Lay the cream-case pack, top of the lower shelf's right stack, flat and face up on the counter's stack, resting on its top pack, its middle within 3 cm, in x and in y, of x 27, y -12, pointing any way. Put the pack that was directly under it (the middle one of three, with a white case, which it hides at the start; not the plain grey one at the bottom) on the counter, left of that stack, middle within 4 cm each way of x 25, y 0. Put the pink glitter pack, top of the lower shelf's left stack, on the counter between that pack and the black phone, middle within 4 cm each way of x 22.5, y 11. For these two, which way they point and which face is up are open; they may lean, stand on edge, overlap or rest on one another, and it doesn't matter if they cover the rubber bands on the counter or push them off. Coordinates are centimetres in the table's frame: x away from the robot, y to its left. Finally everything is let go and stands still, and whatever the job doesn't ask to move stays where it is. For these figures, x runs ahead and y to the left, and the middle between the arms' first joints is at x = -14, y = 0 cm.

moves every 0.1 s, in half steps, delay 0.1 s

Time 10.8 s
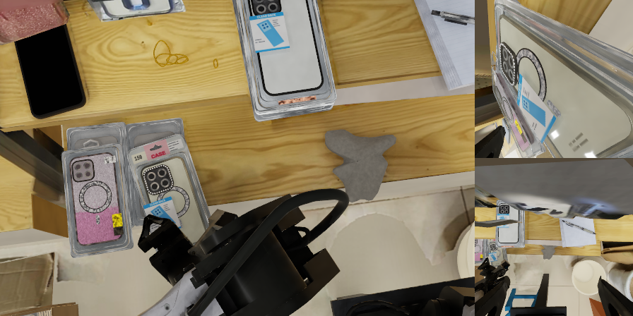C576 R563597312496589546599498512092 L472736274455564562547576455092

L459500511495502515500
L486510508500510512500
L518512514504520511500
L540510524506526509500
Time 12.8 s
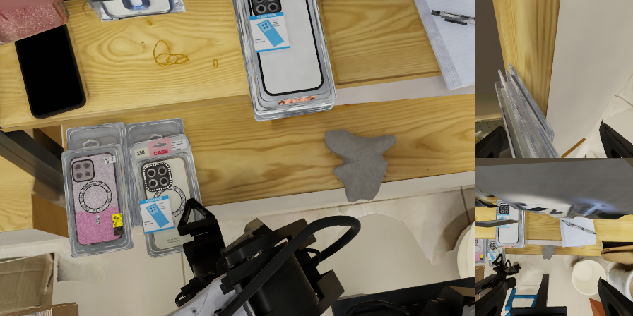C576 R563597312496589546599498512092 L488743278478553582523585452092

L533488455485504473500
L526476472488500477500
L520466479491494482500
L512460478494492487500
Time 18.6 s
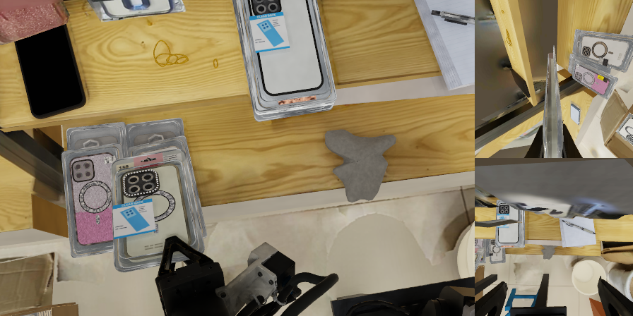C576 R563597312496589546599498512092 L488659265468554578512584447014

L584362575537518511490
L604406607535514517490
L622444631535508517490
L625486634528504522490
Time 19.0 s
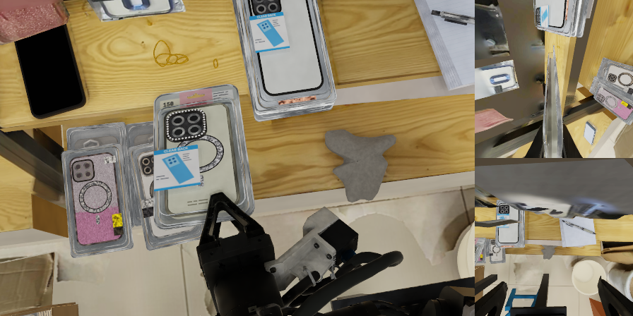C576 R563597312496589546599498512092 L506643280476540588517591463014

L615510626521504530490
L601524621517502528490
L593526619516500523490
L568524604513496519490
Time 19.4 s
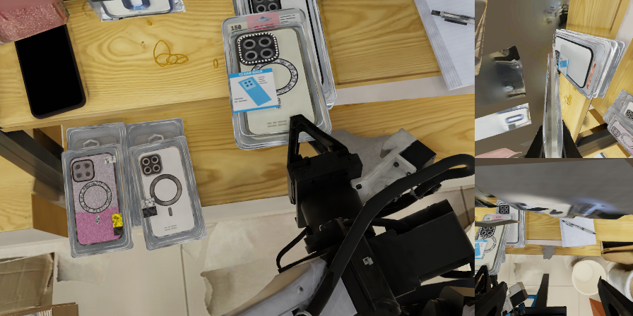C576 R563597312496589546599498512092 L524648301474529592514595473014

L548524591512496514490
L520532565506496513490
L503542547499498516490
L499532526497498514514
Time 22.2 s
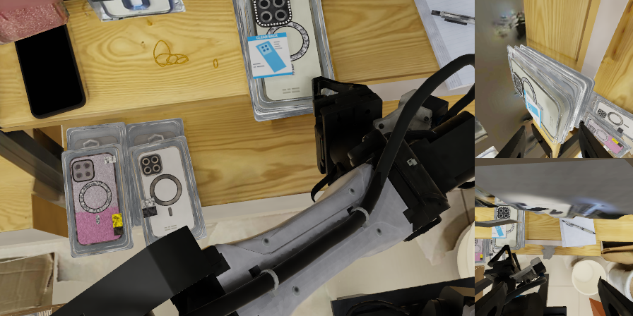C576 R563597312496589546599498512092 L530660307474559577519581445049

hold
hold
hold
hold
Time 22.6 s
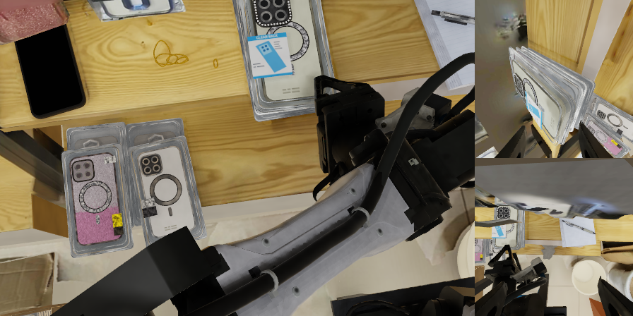C576 R563597312496589546599498512092 L530660307474559577520581445049

L504498478502498498500
L508494457505494497500
L484520434504492499500
L457546425504488501500
L413598441504482509508
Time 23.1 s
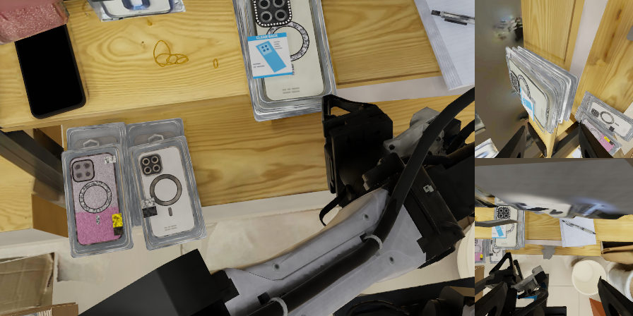C576 R563597312496589546599498512092 L530662298475559577522581445049

L394636459504478511508
L374646476505474515508
L361650482502474521500
L348654485501472525506
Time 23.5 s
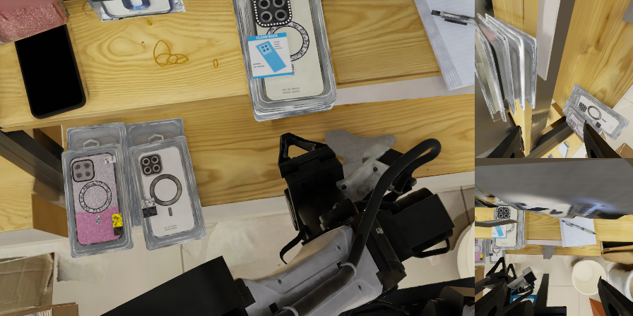C576 R563597312496589546599498512092 L518681293469557576528582450061

L340650486503472525505
L341646470504474523507
L344644452506478523505
L355632418506486520506
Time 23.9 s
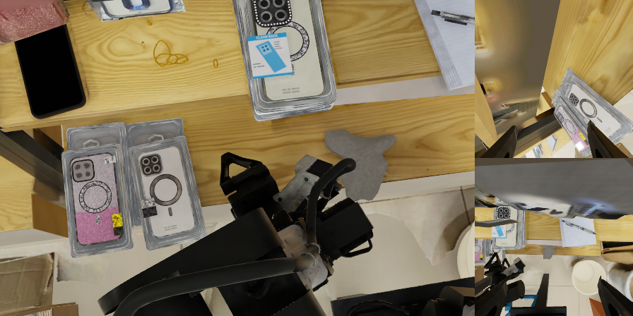C576 R563597312496589546599498512092 L499703291458554573531584456069

L360618388509494516500
L381586367506512513500
L405562358504526513500
L431546401502522511500
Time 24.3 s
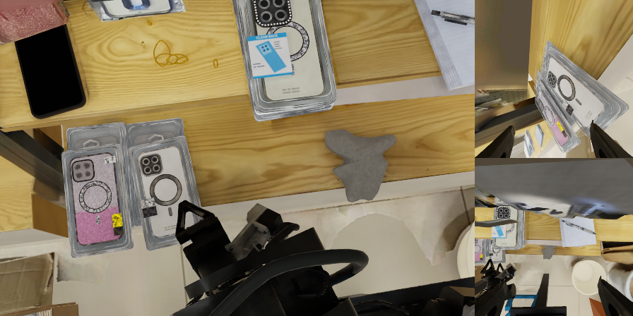C576 R563597312496589546599498512092 L485720272462551577527586456072

L449544446503510507500
L457528480
L459516488500496508500
L465508491500498508500
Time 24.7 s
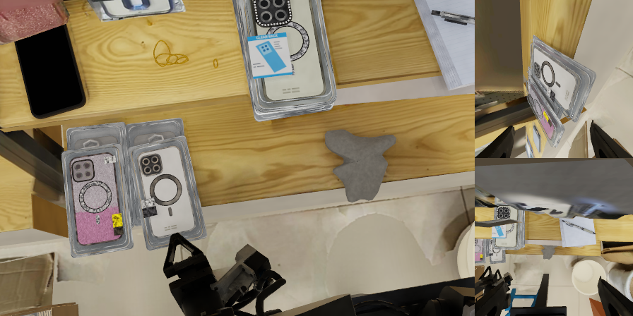C576 R563597312496589546599498512092 L483724266466550580526586456072

L465508491500500510500
L463508491500500512500
L461506493500500512500
L469504494500500510500
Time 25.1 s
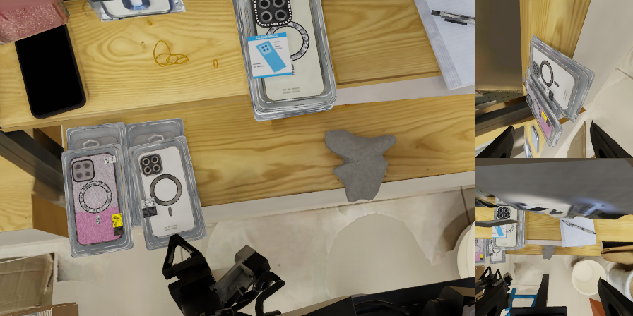C576 R563597312496589546599498512092 L481725266465550579525586456072

L478498496500500508500
L482496499
L488496500
L492496500
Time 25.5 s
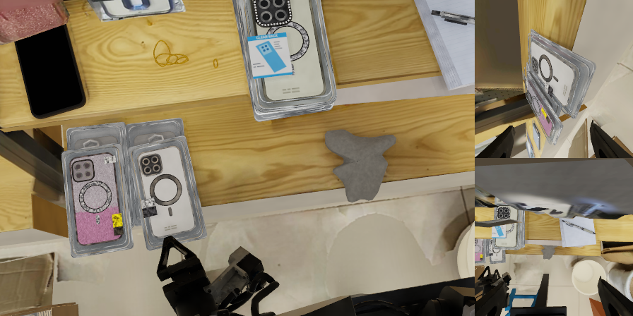C576 R563597312496589546599498512092 L479725265464549579523587456072

L496498501
hold
hold
hold
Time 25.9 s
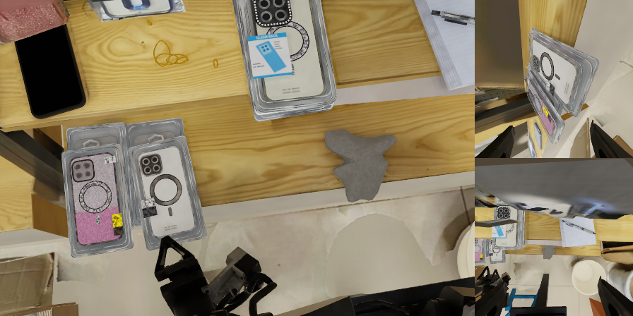C576 R563597312496589546599498512092 L479725265464549580523587457072

L504518503500500498500
L505536505501500496500
L508560510
L517574516
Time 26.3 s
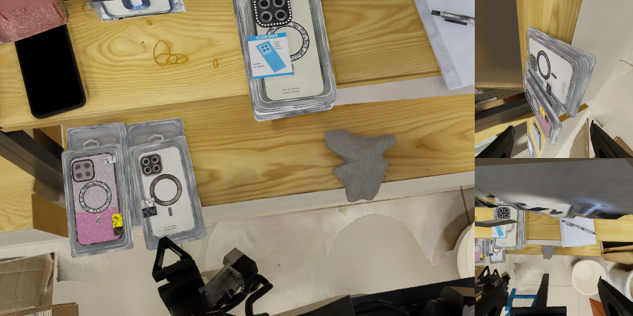C576 R563597312496589546599498512092 L478730265465549580523587457072

L515568529500504498495
L508554542500504500495
L497528548499504508492
L491512547495504513494
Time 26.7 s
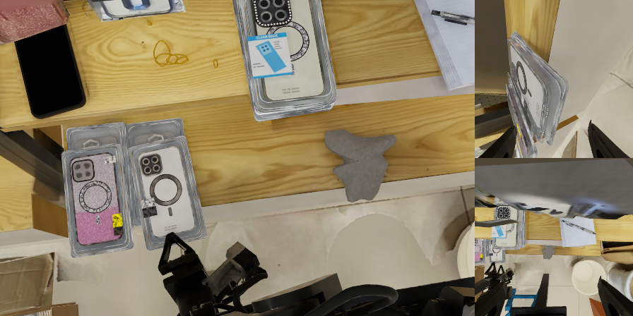C576 R563597312496589546599498512092 L479740270467549581529586459066

L486504542495504515492
L475502536493502517495
L488498512493502515460
L505494493494504511460
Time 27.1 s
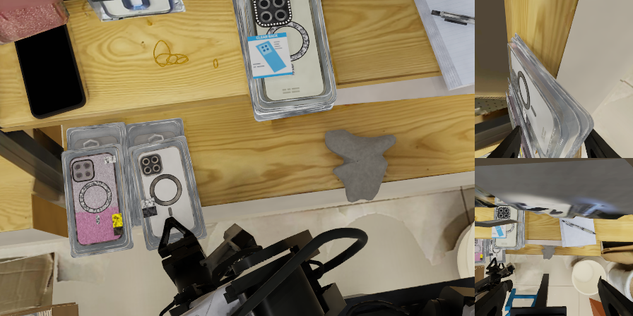C576 R563597312496589546599498512092 L477740276464549580526587458038

L517464497500502502462
L531444506495500485474
L530422514488490486477
L525416519481486490481
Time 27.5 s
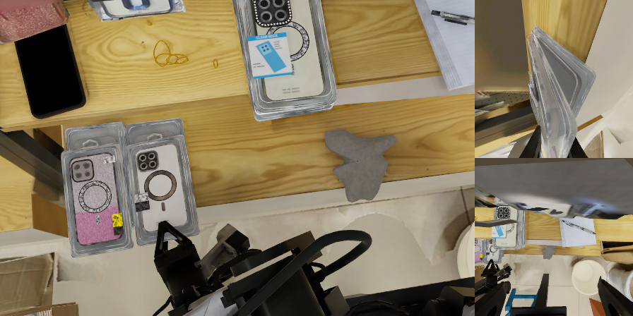C576 R563597312496589546599498512092 L474728276460539583514592464017

L529422530483480483484
L525424537488476477486
L525442531496480479487
L524456523502486480487
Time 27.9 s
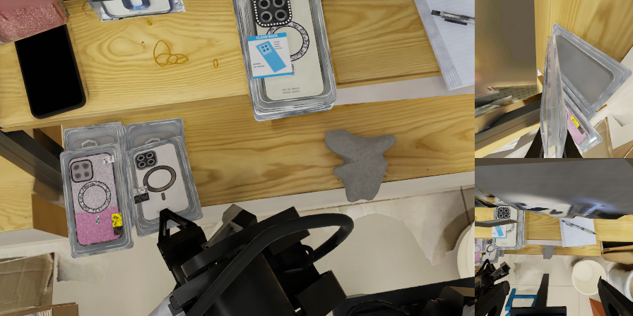C576 R563597312496589546599498512092 L477715281453547575521588458014

L520478514503492484490
L516488511503494486490
L514490513502494488490
L514490513502496488490
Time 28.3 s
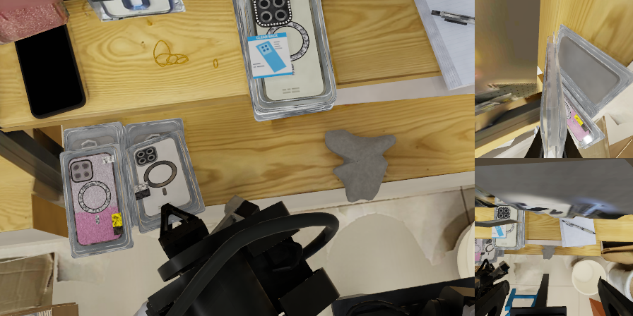C576 R563597312496589546599498512092 L477714281453548574523588458014

L516488513504496489490
L516488513504496491490
L514490511504496491490
L511496508503498494490
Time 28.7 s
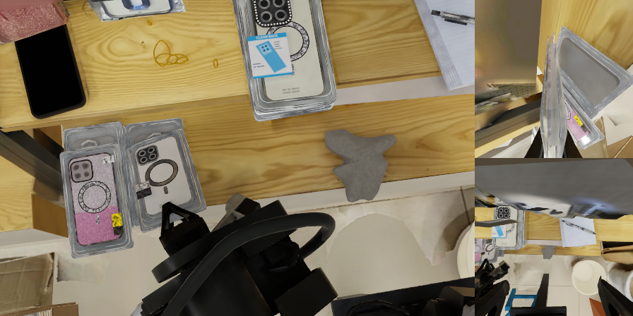C576 R563597312496589546599498512092 L478712281453549574526587459014

L505498505
hold
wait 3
L499484484498500502490
L496468467493502505490
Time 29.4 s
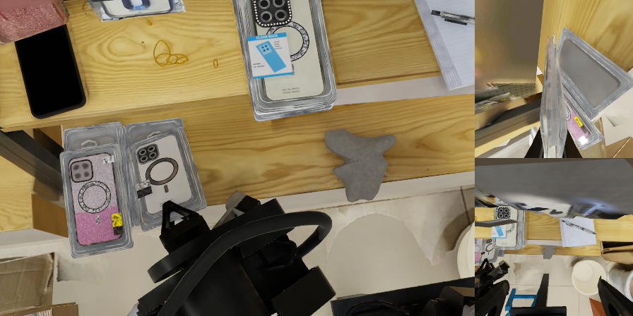C576 R563597312496589546599498512092 L477712281452549573526587459014

L506432456493508497490
L519406453494514489490
L516378448494520491490
L514366446493524495490
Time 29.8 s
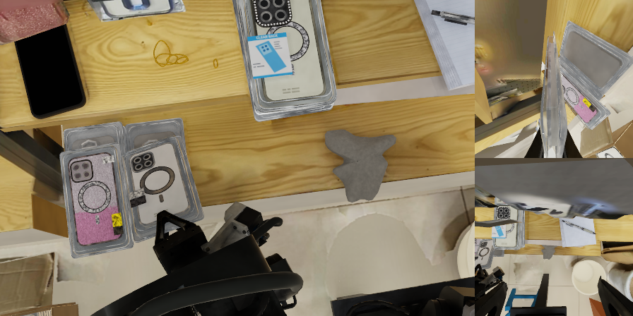C576 R563597312496589546599498512092 L478695274456552573523585453014

L522360449499528494490
L533360457505528493490
L546358470516530483490
L560352483524532472490
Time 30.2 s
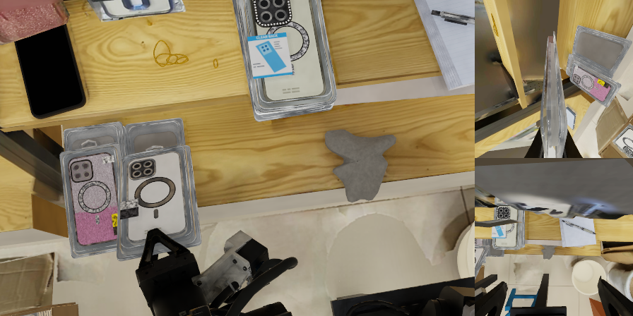C576 R563597312496589546599498512092 L480670265468553578515585449014

L553358512529534485490
L530366534533534508490
L522416565535520519490
L528456587536506515490
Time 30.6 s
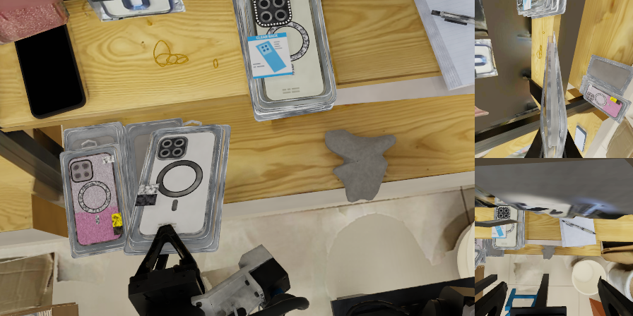C576 R563597312496589546599498512092 L489649269489543589525588460014

L506496589529496528490
L480526576520492546490
L474538564513492549490
L476538561509492547490
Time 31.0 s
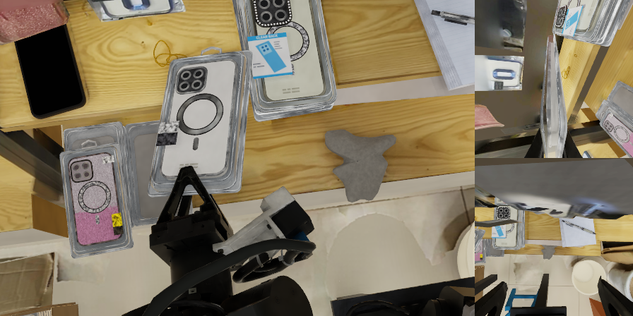C576 R563597312496589546599498512092 L492648285484527595530593479014

L482542554508490544490
L486546550508490544490
L489562545502490543490
L488576542497490546490
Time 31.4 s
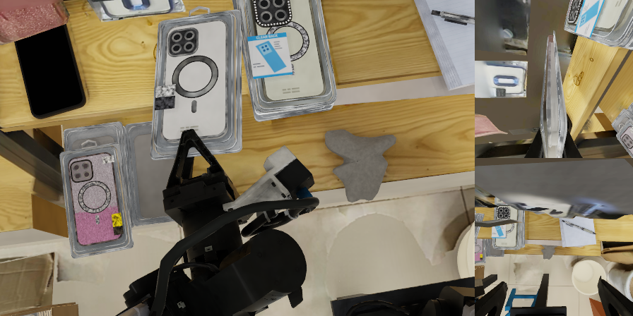C576 R563597312496589546599498512092 L491652296475515596523597490014

L494582542492492541490
L504580543491496535490
L511568541491498525490
L512562535490500520490
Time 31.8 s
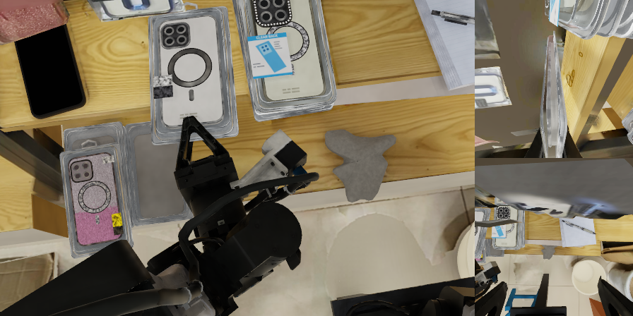C576 R563597312496589546599498512092 L490663302469513594511599490014

L508540522491502515514
L510524514495504507507
L516512511495512493520
L524512513494518480513
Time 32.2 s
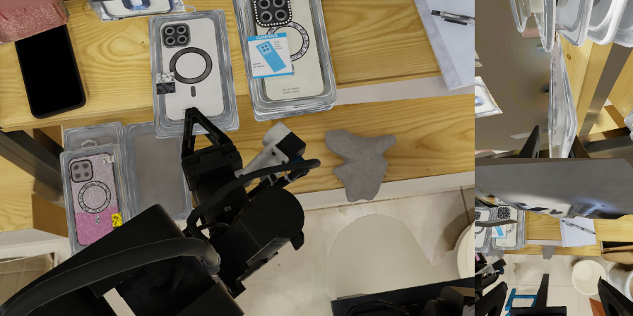C576 R563597312496589546599498512092 L490668305468514594506599488028

L520518512493522474524
L517520507493522470517
L507530503492520476524
L504536501489518482516
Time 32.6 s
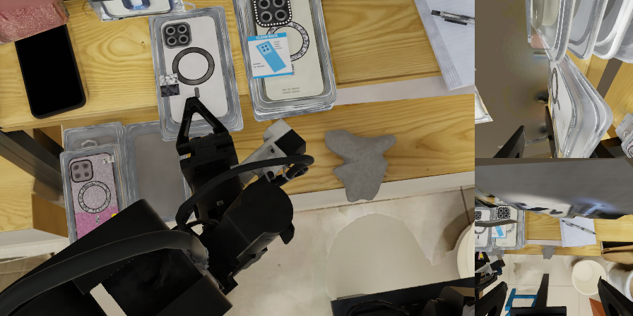C576 R563597312496589546599498512092 L491669307475518595516598485056

L502530500490514488522
L502526500492512490515
L504520499495508493507
L507518497495508495500
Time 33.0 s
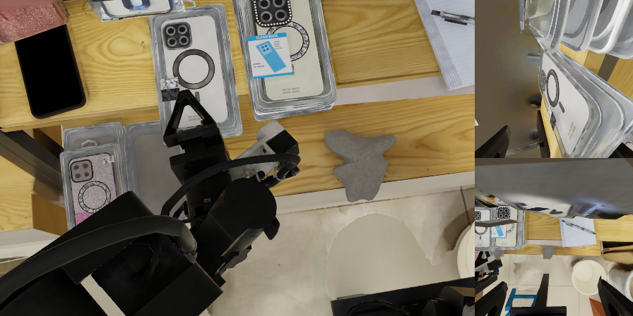C576 R563597312496589546599498512092 L491671308480522596522596483081

L507518495496506499500
L505518495496506499500
L503518494496506501500
L503520494494506501500
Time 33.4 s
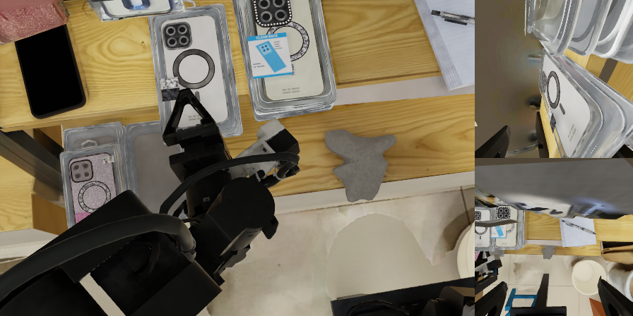C576 R563597312496589546599498512092 L491670308481522596524596483081

L503520494494506501500
L501516496
L500512498
L500506500
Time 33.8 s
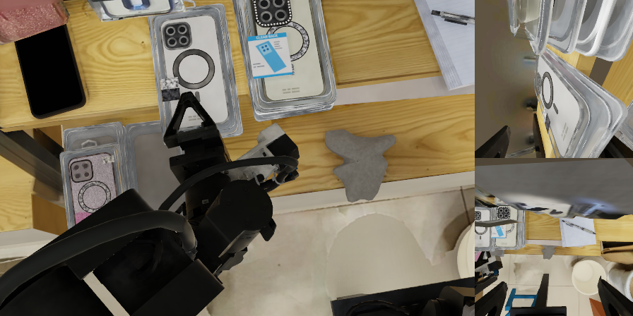C576 R563597312496589546599498512092 L491673307484524596523595480081

hold
hold
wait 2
L497502481502494498500
L495504460504490499500
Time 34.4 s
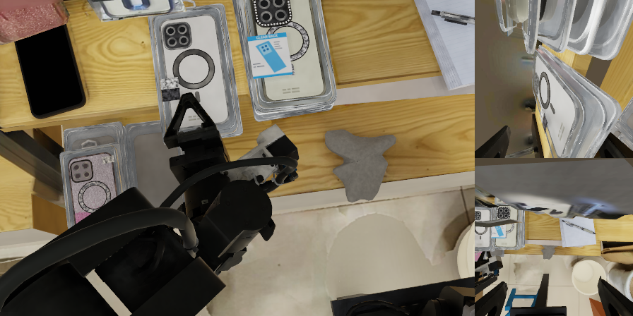C576 R563597312496589546599498512092 L491673307484525596524595480081

L496508426502490498500
L503510399500490498500
L476534402496480497500
L452546420500466490500
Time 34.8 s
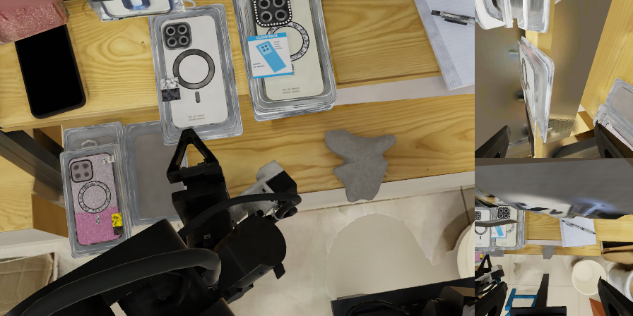C576 R563597312496589546599498512092 L490681292480531593515595472081

L430552442503454484494
L431552456508450479494
L439552466513446474494
L442558465513444474500
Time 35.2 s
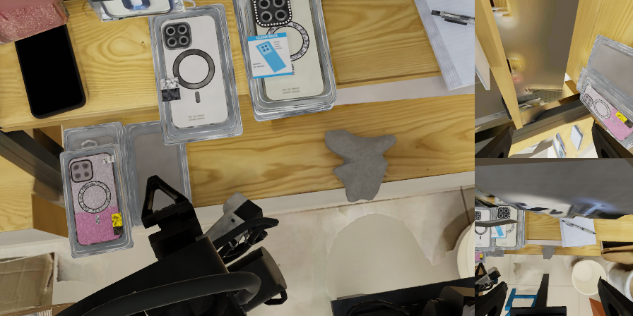C576 R563597312496589546599498512092 L476692282459537583515593466075

L439566456513436472494
L437576447511432472495
L433580434513426472500
L427580423512424478500
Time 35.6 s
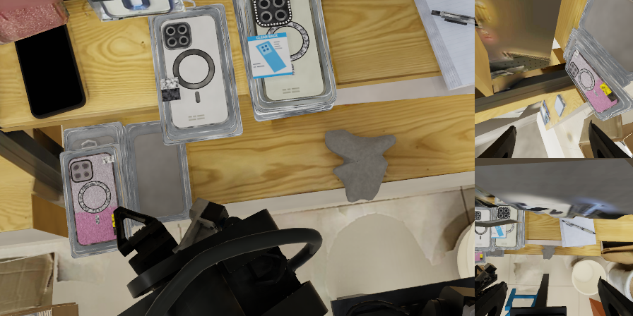C576 R563597312496589546599498512092 L461705272432539562526592471069

L428574419513432486500
L432568420512442492500
L456564445509460496500
L477562469509476496500
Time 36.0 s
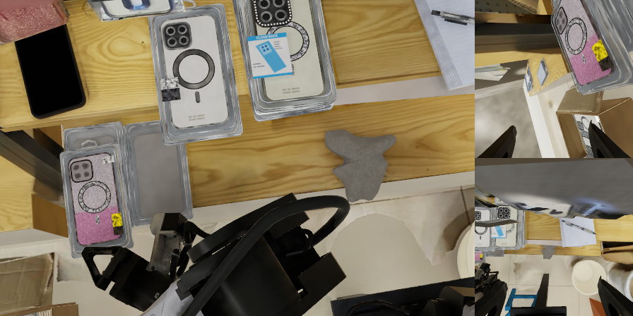C576 R563597312496589546599498512092 L450715262418539542534592481069

L496540489507488495500
L500518498505494497500
L506504503
L505502505
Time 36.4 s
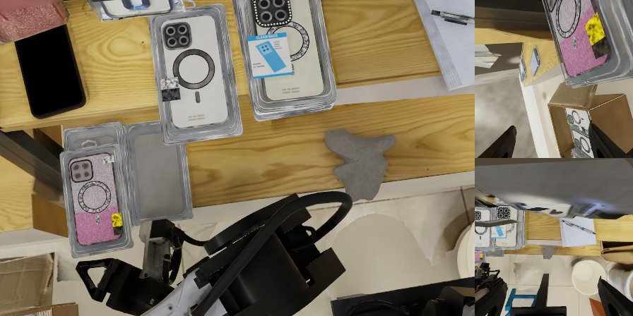C576 R563597312496589546599498512092 L447722259415539536537592487069

L505500505
L505500505
L504500503
hold
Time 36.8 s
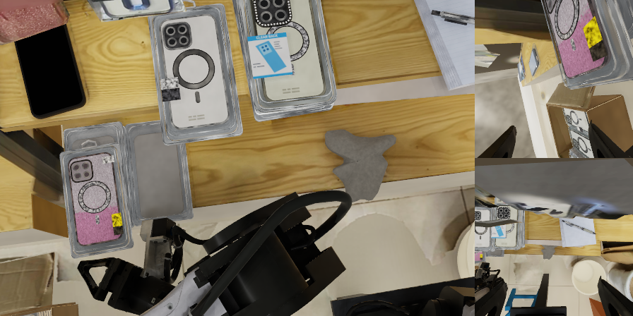C576 R563597312496589546599498512092 L448722259416540536538592488069

hold
hold
L501516506502506502500
L502534511504510503500
L501556516507516505500
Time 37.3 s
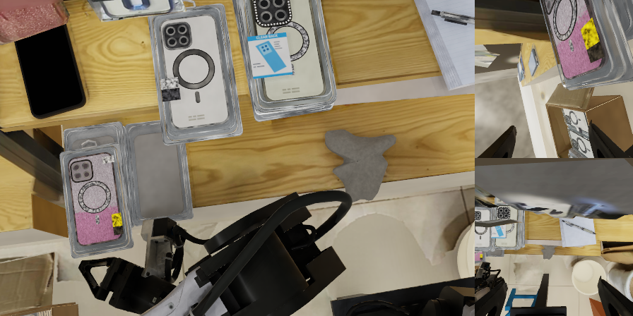C576 R563597312496589546599498512092 L448725259416539537538592488069

L500568522506520509500
L497562538508526510493
L495550550506530509493
L490522555504528513491
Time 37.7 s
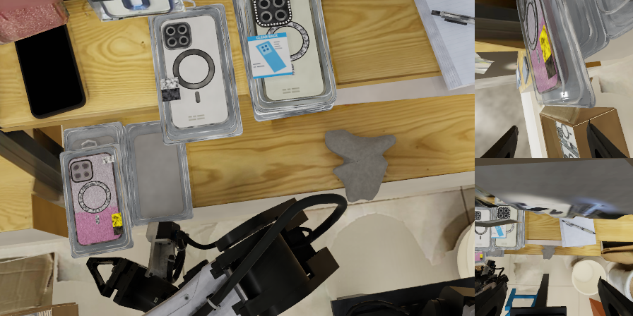C576 R563597312496589546599498512092 L448737263419537546537592491063

L484502554501526518494
L474486540496520522492
L459474523490516529494
L469472504487512526460
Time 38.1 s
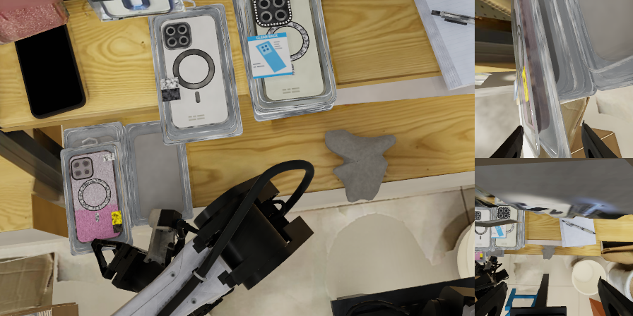C576 R563597312496589546599498512092 L445740270422534552536593493052

L487476493488512522460
L508468500494508509468
L523474508500500490482
L520454512498500489483
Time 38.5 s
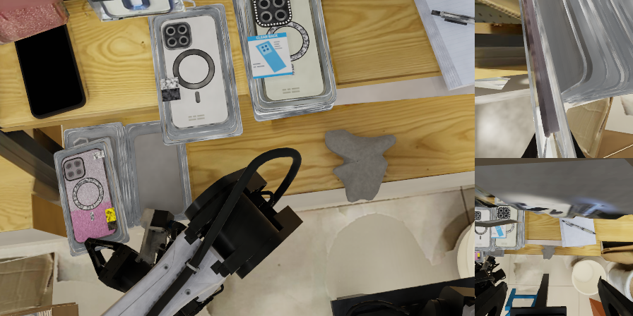C576 R563597312496589546599498512092 L442733270421526555524597489017

L515440515498502489484
L504438511495502493485
L493436505490500500486
L487444495487500506487
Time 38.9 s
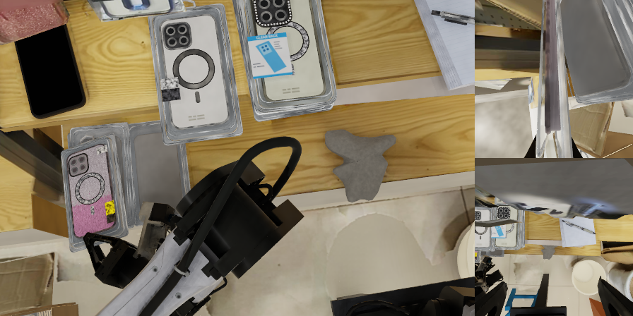C576 R563597312496589546599498512092 L443724272422530555529595490014

L485448493490502508487
L493466497495504507490
L496476499
L499482504
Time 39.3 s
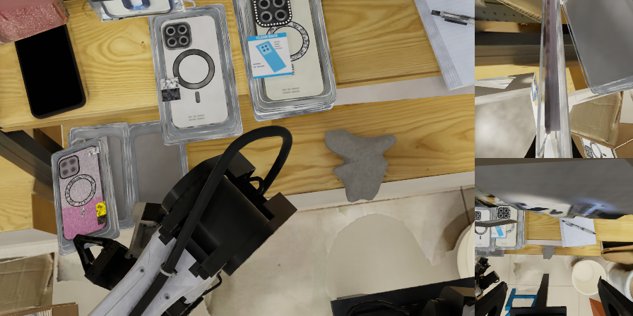C576 R563597312496589546599498512092 L442720271421530553527595486014

L499482504
L499482504
L499482504
L499486504
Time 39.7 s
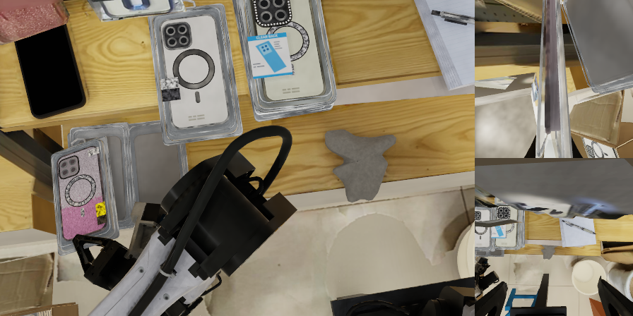C576 R563597312496589546599498512092 L441719270421530554527595485014

L501490504
L501492504
L501494504
L502496502
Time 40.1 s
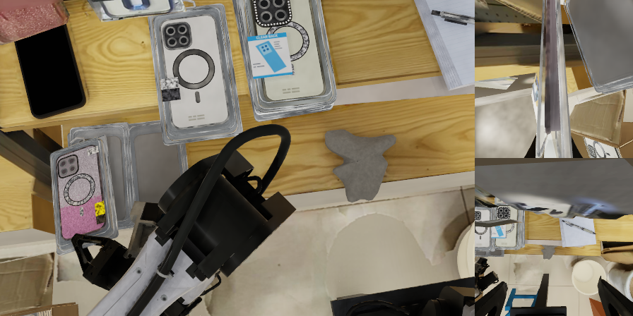C576 R563597312496589546599498512092 L441718271421530554526595485014

hold
hold
hold
hold
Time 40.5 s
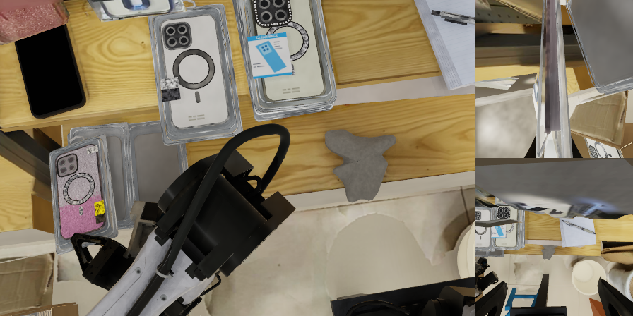C576 R563597312496589546599498512092 L441718271421529554525596485014

L506482477491496506490
L509464453481492515490
L538462450480494510490
L567478456482494501490
L589486462471502501490
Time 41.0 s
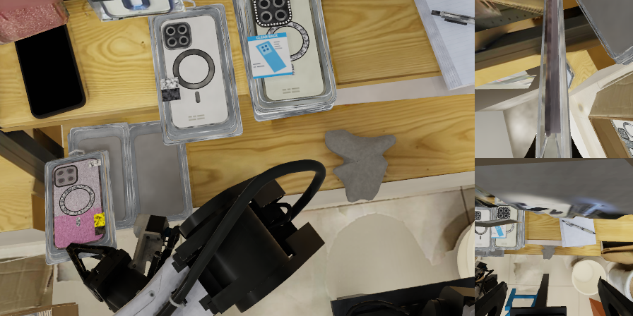C576 R563597312496589546599498512092 L443708265418522553505595468014

L595490463458508504490
L591492458451518509490
L594492457449526511490
L600492454456538506490
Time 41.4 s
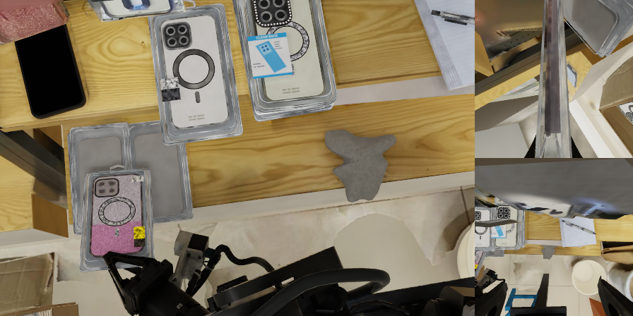C576 R563597312496589546599498512092 L461703260425527561491586450014

L605490451464546499490
L609476449476552487490
L607462451486554479490
L569406458501534476490
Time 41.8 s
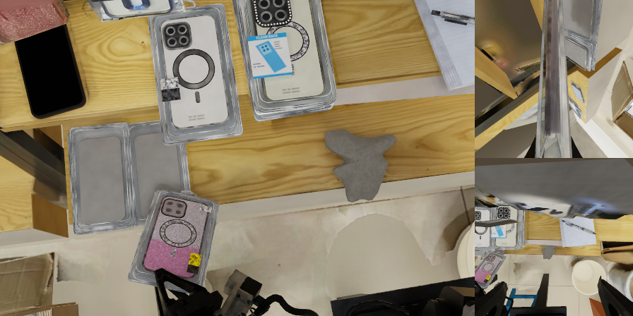C576 R563597312496589546599498512092 L481697253450539577481582446014

L535358466511514474490
L499338475515488466490
L483346481515472454490
L468368488512462449490
